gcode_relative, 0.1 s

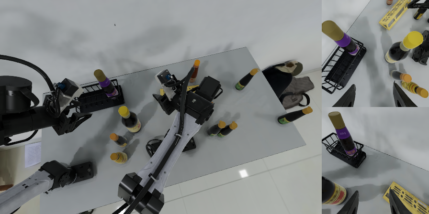R 186 -223 212, 76 45 -47, 50 -86 -2, 44. L 162 40 267, 32 -55 -77, -87 -49 -1, 53. Camera -66 -165 715, 36 -9 -93, -26 -97 -1

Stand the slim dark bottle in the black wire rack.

T1 G91 G1 X0.0 Y0.0 Z0.0 A0.0 B0.0 C0.0 S44.7
T2 G91 G1 X-13.3 Y1.6 Z-6.5 A-0.6 B-0.2 C-1.9 S54.7
